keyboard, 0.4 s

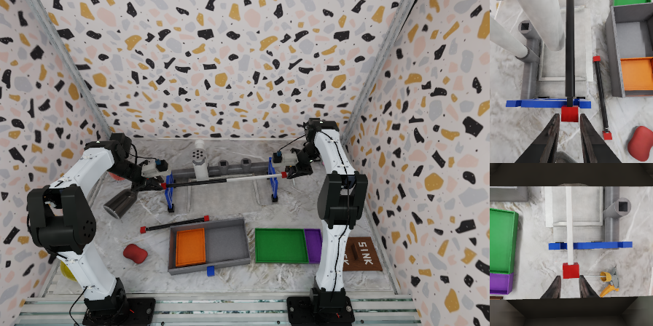R 179 728 560, -41 91 1, -12 -7 99, 28. L -296 722 500, 56 82 13, 12 7 -99, 28. Camera 873, 1 77 64, 100 -1 0

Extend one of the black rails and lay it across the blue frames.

R> x1 L> x1
